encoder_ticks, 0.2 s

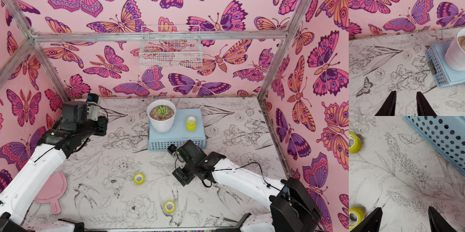R joints 43 78 49 -33 2 -4, 237 -86 97, 36 30 -88, 71 -70 5, 68. L joints -13 73 67 -31 -2 -1, 379 228 258, 78 -14 -61, -18 -98 0, 30. Camera -125 -51 892, 63 -1 -77, -2 -100 0
2539,2937,2604,1674,2067,2007,68,1905,2877,2810,1694,2025,2033,30

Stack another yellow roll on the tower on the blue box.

2606,2902,2557,1712,2057,2029,68,1905,2877,2810,1694,2025,2033,31
